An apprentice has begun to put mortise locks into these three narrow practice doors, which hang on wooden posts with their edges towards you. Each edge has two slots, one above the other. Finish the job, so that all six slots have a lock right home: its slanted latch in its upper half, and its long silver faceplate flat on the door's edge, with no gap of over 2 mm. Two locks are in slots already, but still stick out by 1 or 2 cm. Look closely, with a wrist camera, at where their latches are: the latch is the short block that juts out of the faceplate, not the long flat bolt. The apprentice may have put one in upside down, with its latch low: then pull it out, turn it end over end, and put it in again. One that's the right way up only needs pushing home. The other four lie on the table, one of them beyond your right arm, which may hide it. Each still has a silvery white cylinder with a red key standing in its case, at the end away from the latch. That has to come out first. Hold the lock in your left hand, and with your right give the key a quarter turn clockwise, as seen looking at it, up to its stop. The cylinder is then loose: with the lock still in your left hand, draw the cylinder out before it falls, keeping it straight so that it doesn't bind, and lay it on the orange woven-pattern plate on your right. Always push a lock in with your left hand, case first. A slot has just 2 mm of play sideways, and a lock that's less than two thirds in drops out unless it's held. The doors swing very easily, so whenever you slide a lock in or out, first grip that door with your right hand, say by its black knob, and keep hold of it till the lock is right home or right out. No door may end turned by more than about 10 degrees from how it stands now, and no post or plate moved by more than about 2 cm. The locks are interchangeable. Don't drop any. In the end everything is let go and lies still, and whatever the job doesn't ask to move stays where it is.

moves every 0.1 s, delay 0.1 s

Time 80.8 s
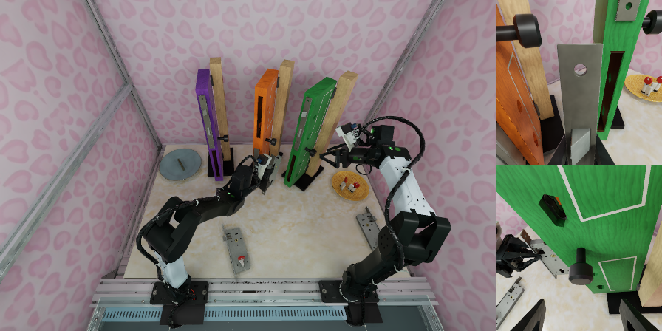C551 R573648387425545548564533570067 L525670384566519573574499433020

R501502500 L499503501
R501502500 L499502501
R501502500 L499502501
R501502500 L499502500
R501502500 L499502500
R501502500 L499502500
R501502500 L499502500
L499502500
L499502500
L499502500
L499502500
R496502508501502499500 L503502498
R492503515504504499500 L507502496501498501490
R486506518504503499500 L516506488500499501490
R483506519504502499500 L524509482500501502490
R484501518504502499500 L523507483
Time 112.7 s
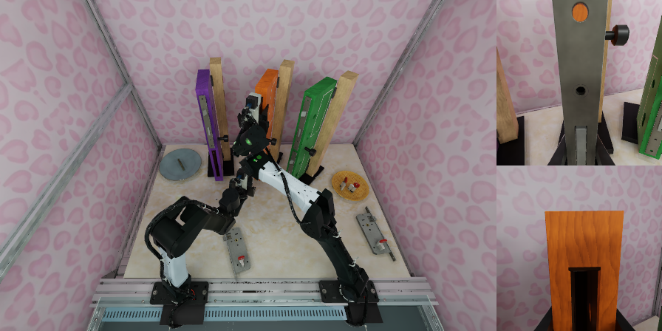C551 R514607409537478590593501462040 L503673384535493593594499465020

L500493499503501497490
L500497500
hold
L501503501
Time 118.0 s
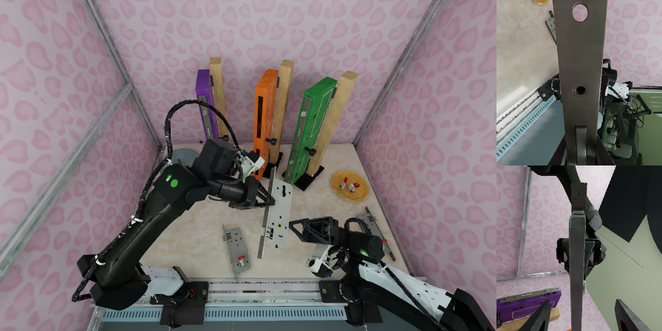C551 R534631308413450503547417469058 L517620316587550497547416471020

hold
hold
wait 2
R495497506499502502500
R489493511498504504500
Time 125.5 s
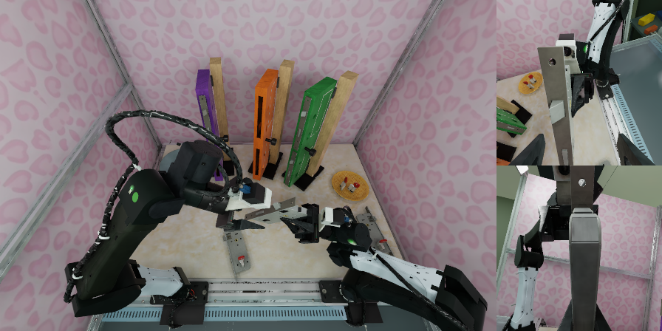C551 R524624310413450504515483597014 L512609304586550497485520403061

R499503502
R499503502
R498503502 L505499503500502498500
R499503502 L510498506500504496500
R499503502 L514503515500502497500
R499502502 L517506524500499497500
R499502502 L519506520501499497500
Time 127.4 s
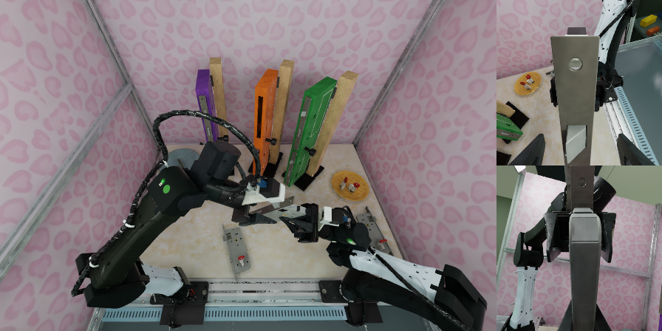C551 R524624311413451505515483597014 L519615309586550495485517403061

L502498501
L501499501
hold
hold
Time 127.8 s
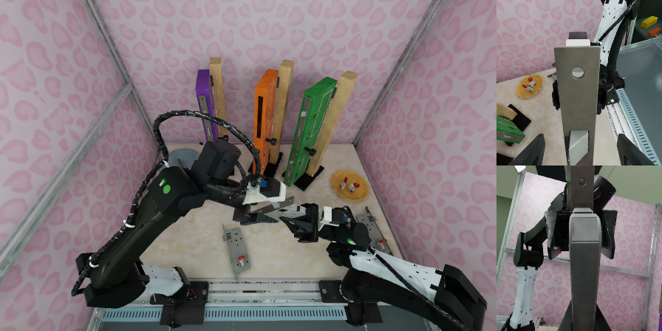C551 R524624311413451505515483597014 L520614310587549495485518403061

hold
L499502501
L499503502
L499502502499500501460
L498500502499500500460
L499499501500500500460
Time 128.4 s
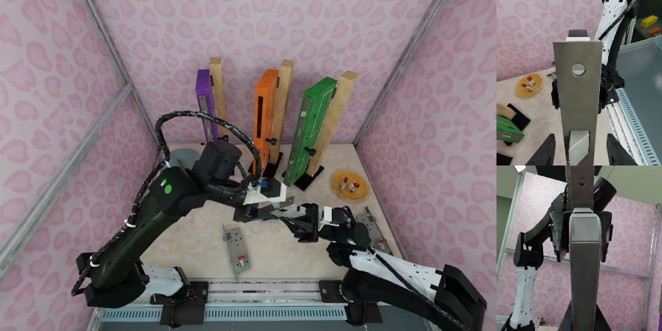C551 R524624311413451505515483597014 L520615310587549495485518403033

L499499500500500500478
L499499499500501500481
L498499501500500500481
L498499500499500500481
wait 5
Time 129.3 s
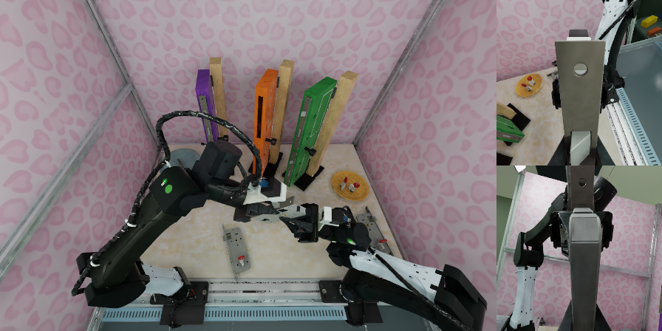C551 R524624311413451505515483597014 L520615310587549495485517403020

L499499499
L499499499
L499499499
L499499498
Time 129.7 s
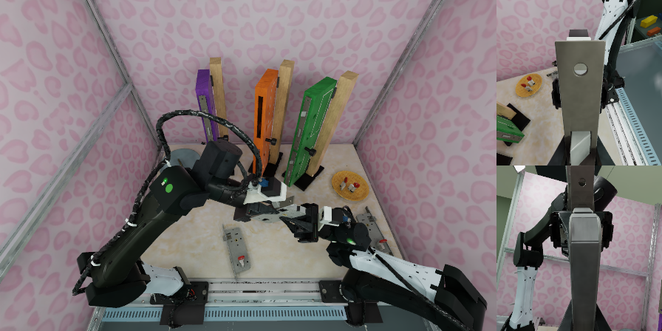C551 R524624311413451506516484597014 L520615310587549495484517403020

L499499498
L499499498
L499499498
L499499499
L499499499
L499499499
L499499499
L499499499
L499499499
hold
L499499499
R500500500500500500539
R500500500500500500539
R499502501500500499528 L500498499
R493512506496499495500 L505489503505501495490
R489516509494499493500 L508485506507501493490
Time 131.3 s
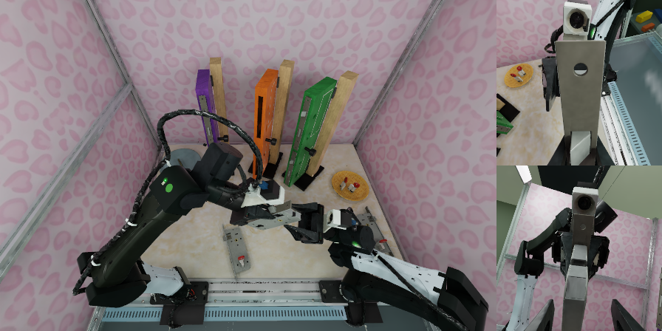C551 R527620309417445503517479596051 L518619308583555492484510402020

R490515507495499493500 L508485506507501492490
R492512505496499494500 L508485506507501493490
R504509496499497497500 L507486505507501493490
R515506489503495500500 L505489504506501494490
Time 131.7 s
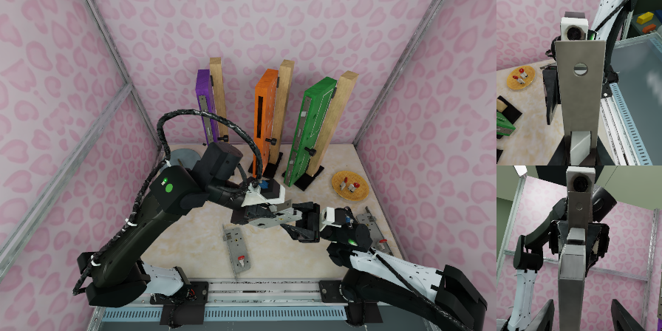C551 R525623311414449505516482597051 L519617309584553493484512402020

R529514499500503503500 L504490507506498495490
R539522511496512506500 L502491510506496496490
R530515514495518510500 L482505522508484499490
R517502514495521514500 L463518534509473501490
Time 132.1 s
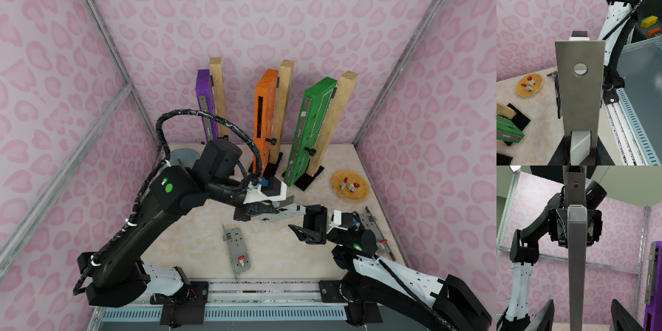C551 R532629313415449513523485596051 L520615311587549496485518403020

R507488524494527515500 L451534548507464500490
R506485537493535513500 L450539556504460498490
R503484556490543509500 L461543566501461494490
R500480567488547506500 L469544575500462492490
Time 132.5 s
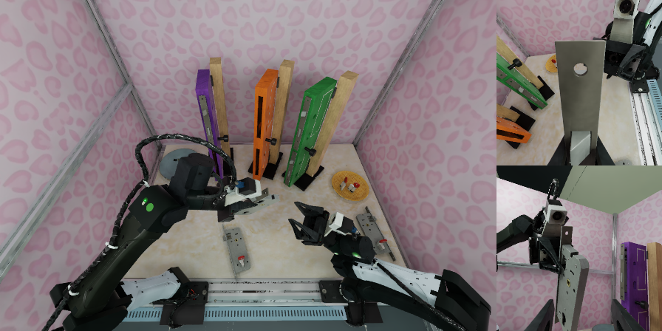C551 R533628318426442533544495589051 L505625322584549526516523404020

R495477575486550503500 L473543580499464489490
R492480577483550500500 L474539581500465487490
R488483576481549497520 L474531576503467485490
R485484574480547495520 L476524573505468484490
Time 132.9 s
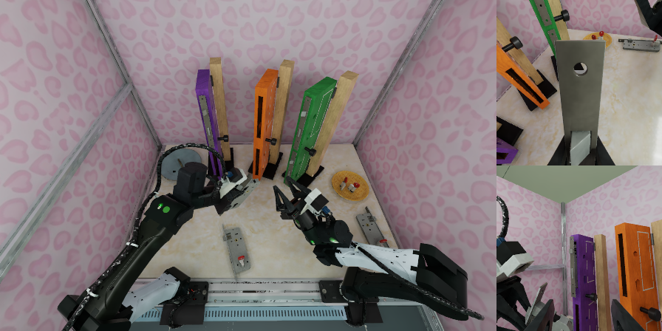C551 R525623341449450570579506561056 L495645343572547550550515414020

R480490571479544492511 L478518569506469484490
R477495568478542491500 L479516567507470485490
R477500562478538490500 L481511562509470485490
R477502557478536490500 L482507558510470486490
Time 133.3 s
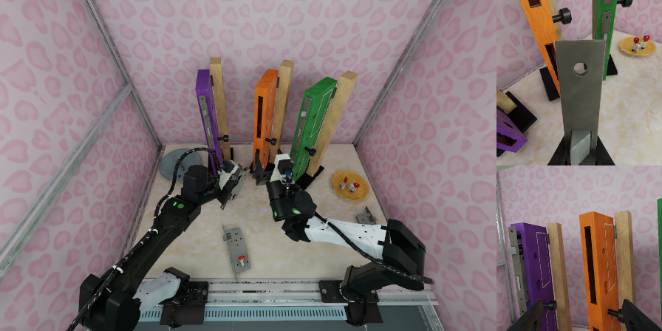C551 R515617365484467593597509520071 L490657361561541567572507431020

R482504551479533490500 L486502552512471486490
R485505548480532490500 L488497548513471486490
R492508544481529491500 L493497541512473487490
R497509542482528491500 L500498534511476488490
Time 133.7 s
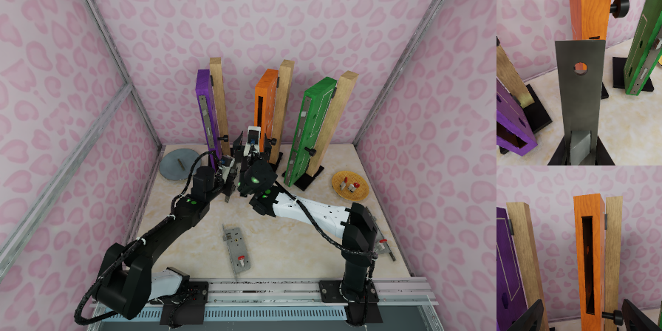C551 R506615381514484598599505487071 L487666376547535581586503449020

R504505537488520494500 L505497525509482491490
R506500533493513497500 L507497520507487494490
R509499523497507499500 L503491515507490495490
R510496516499504501500 L502485513507492496490
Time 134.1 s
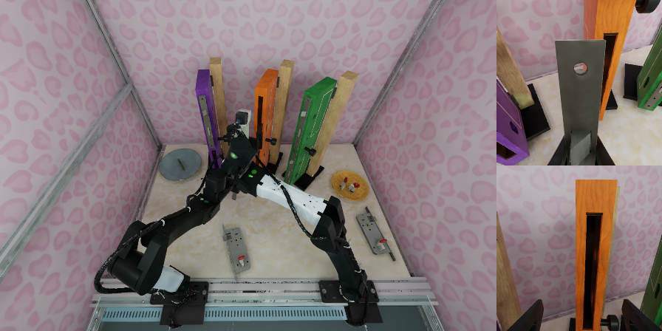C551 R505614393533493594594499466071 L492672382540533586591500458020

R507499509 L499477511508492496490
R502500505 L498473510509493495490
R499501504 L497472509509493495490
R498501503 L497474508509493495490
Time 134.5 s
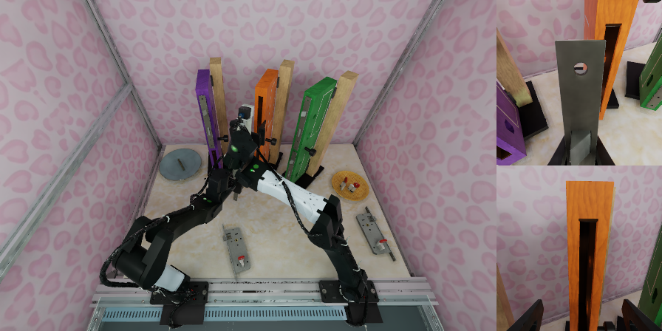C551 R508613396536494593593498464071 L492674383539533586591500459020

R498500503 L497475508508493496490
R499500503 L497476507508493496490
R499501503 L497478507507494496490
R499501502 L496483505506495497490
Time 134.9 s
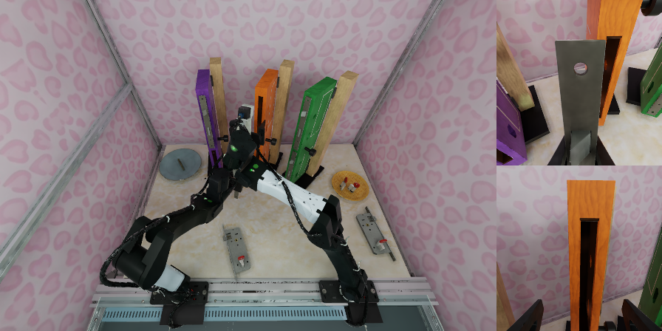C551 R508613396536494593593499464071 L493671384537529588592500461020

R499500502 L496490503503497499490
L498496501
hold
hold
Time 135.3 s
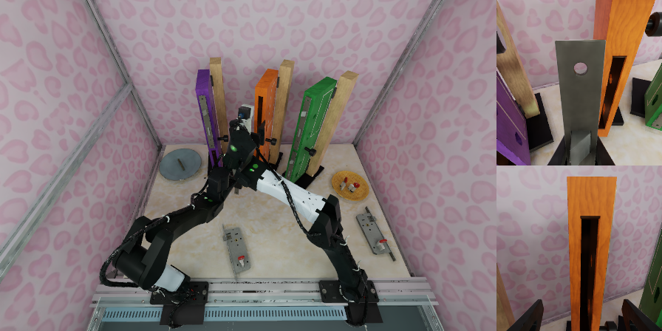C551 R508614396537494593593499463071 L492667385534525591594500465020

L500501498
L501501498
L501501498
L500501498
L500501498
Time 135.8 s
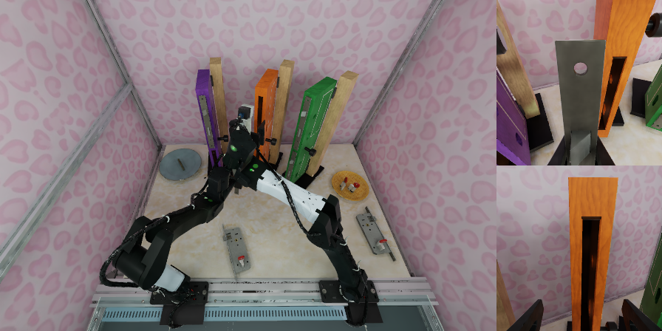C551 R507614397536494593593499464071 L492667385534525591594500465020

R502500506500499499500 L504500499503499499490
R503501512500497499500 L509498500506497497490
R507502518 L518509497506498498490
R511502521499499499500 L524522496504499499490
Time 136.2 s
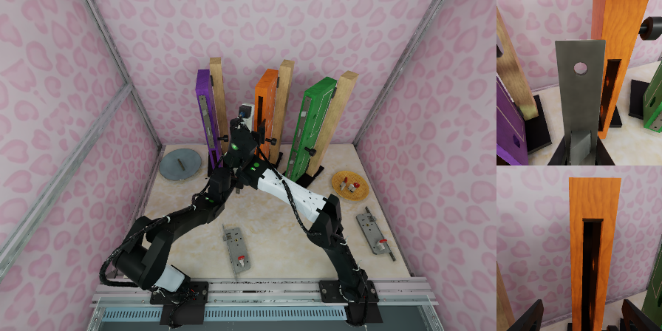C551 R508613399535494594594499465071 L494666385534522591594500465020

R509501521 L521529496501500500490
R506502519 L515530496498500502490
R504503517 L506523498
R504504515499500499500 L502515499
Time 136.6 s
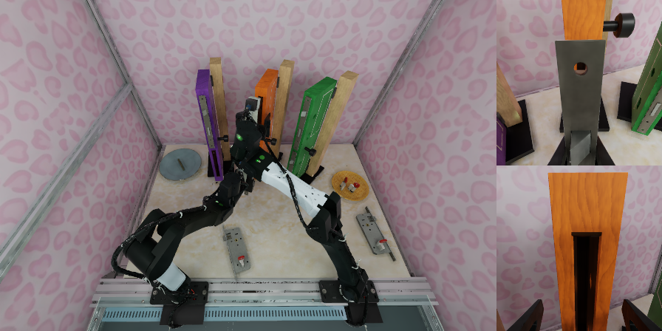C551 R512612406535494593594500465071 L503669384537520591592501462020

R504501511 L499513500
R505499508501501501500 L498513501
R503499503 L498513501
L498513501
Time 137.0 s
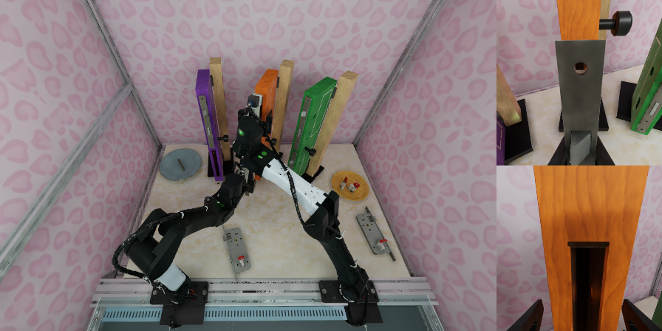C551 R514612409536494593593500464071 L503669383537520591593501463020

L498513501
L498513501
R499500500500500501460 L498513500
R499500500500501501460 L498511499
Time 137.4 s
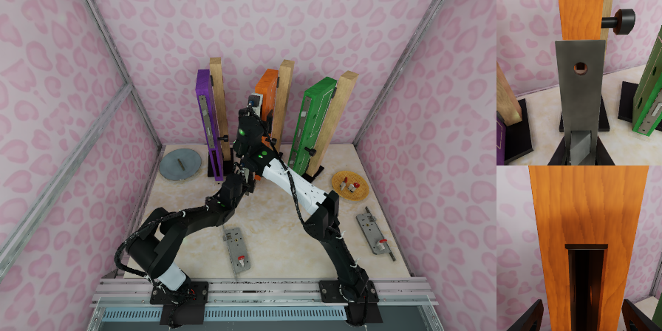C551 R514612410536494593593500464062 L503670384536519591593501463020

R499501500500500500460 L498508498
R499501500500500500461 L498505498
R500501499500500500461 L499503499
R500501499500500500461
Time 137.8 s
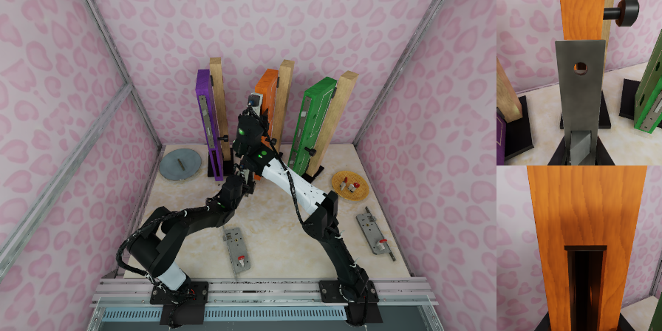C551 R514612410536494593593500464040 L503672384535520591593501464020

hold
hold
hold
hold
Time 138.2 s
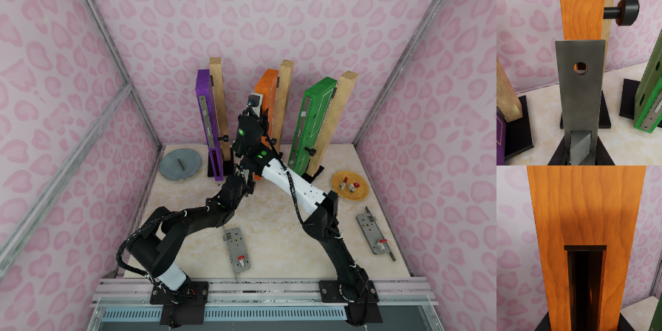C551 R514612410536493593593501464040 L503672383535520591593501464020

hold
hold
L501500503
L502500505
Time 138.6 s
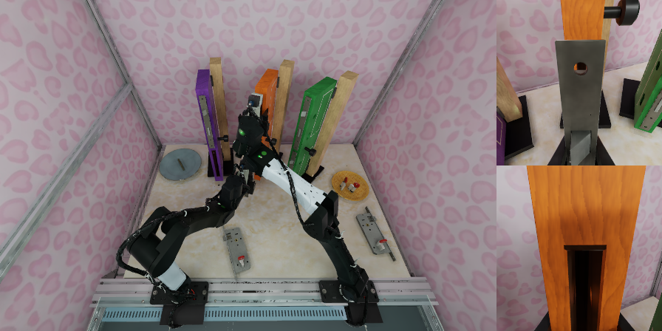C551 R514612410536493593593501464040 L503672383535520591593501464020

L504500508
L506498510
L505493509
L506487511503501498490
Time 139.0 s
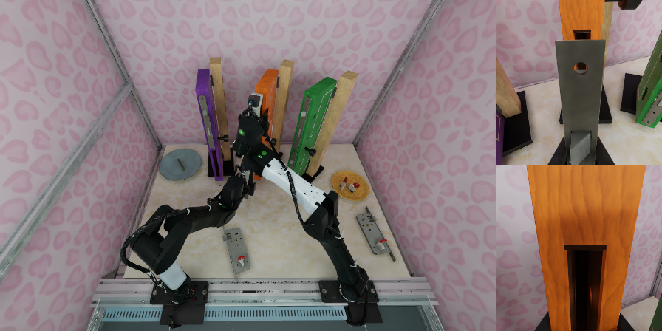C551 R514612410536493593593501464040 L503676384535524591593502464020

L507482512503501497490
L507481512504501497490
L508482512503500497490
L508483512503500497490
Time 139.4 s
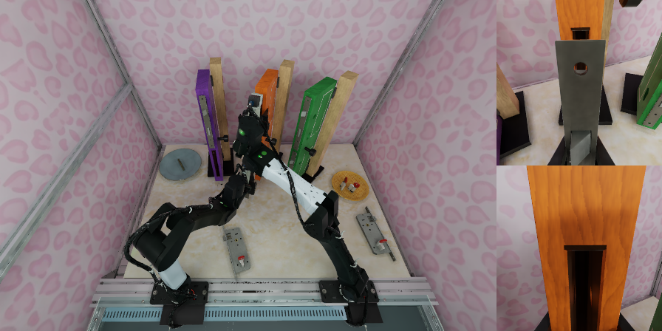C551 R514612410536493593593501464040 L504676385535523591593502464020

L507484512503500498490
L506483512503500498490
L506483512503501498490
L506480512502501498490
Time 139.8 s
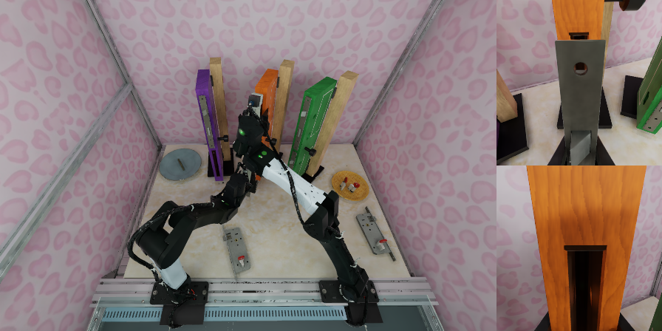C551 R514612410536493593593501464040 L505676387535523591593501464020

L506479511
L506478510
L505479509
L505481508
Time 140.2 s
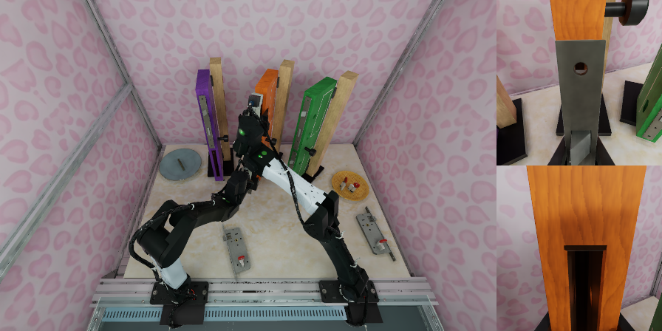C551 R514612410536493593593501464040 L506673389535521591594501465020

L505481507
L505480507
L505479507
L505477507
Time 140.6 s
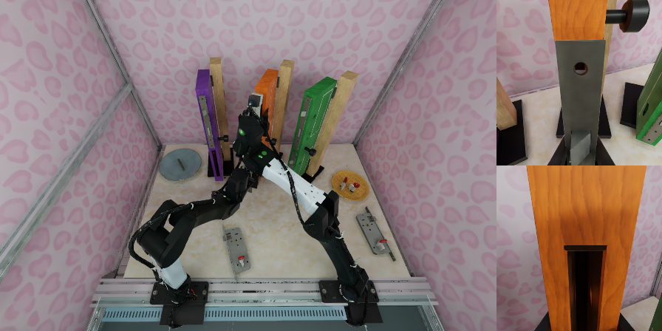C551 R514612410536493593593501464040 L507672390534522591594500465020

L505476508
L504477507
L504477508502502499490
L504478508502502499490
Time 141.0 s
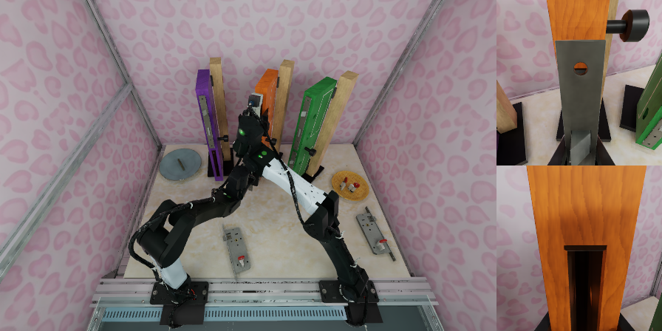C551 R514612410536493593593501464040 L507669391534522592594500465020

L504478509502502499490
L505478511504502499490
L506478513505502498490
L506478513506502498490
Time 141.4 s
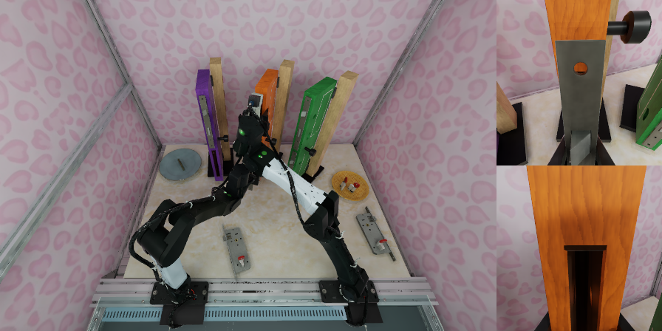C551 R514612410536493593593501464040 L508669392534523591594500465020

L505480512507502497490
L505481512508502497490
L505483512509502496490
L505484512509502497490
